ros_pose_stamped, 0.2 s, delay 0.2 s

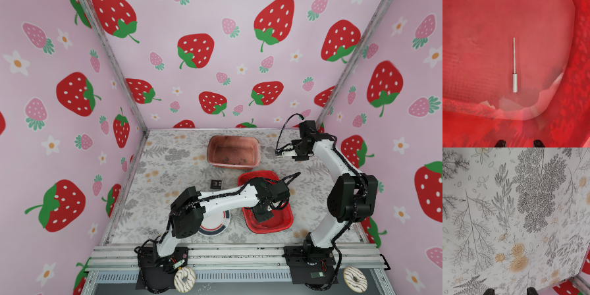R 426 -304 153, 43 0 -90, 90 8 43, 22. L 143 -102 102, 5 -14 -99, -94 -33 0, 18. Camera -124 63 878, 63 0 -77, -1 -100 0
right_pose: {position: {x: 0.4262, y: -0.3038, z: 0.1527}, orientation: {x: 0.660, y: 0.718, z: 0.151, w: 0.164}}
right_gripper: {position: 0.0216}
left_pose: {position: {x: 0.1425, y: -0.1016, z: 0.1022}, orientation: {x: 0.815, y: -0.575, z: 0.062, w: 0.044}}
left_gripper: {position: 0.0177}

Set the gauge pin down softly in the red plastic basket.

right_pose: {position: {x: 0.4262, y: -0.3038, z: 0.1525}, orientation: {x: 0.659, y: 0.718, z: 0.151, w: 0.164}}
right_gripper: {position: 0.0225}
left_pose: {position: {x: 0.1440, y: -0.0992, z: 0.1266}, orientation: {x: 0.815, y: -0.571, z: 0.077, w: 0.055}}
left_gripper: {position: 0.0184}
